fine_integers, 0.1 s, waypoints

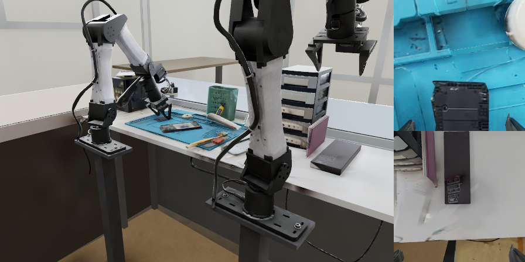R 273 -354 296, 44 0 -90, -1 -100 0, 92. L 349 370 22, 40 -5 -91, -15 -99 -1, 76. Camera -494 -560 380, 71 62 -33, 65 -76 0
27317,-35446,29551,-30592,197,-7086,9180,34948,36978,2178,30406,-2266,6467,7588

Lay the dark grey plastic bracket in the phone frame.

27323,-35436,29577,-30583,204,-7104,9180,34731,36772,1788,30356,-2219,6156,7620
